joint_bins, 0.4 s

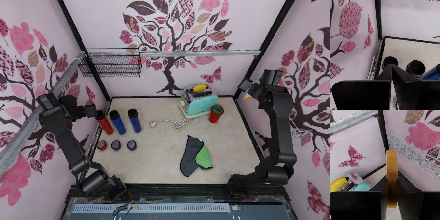R joints -8 86 109 -55 17 23, 390 -413 412, 76 -40 -51, -55 -81 -19, 7. L joints 39 81 97 -58 24 19, 329 482 352, 78 11 -62, 15 -99 1, 0. Camera -113 51 881, 63 0 -77, -1 -100 -1

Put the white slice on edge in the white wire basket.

79 117 138 130 85 50 23 128 128 128 128 128 128 0
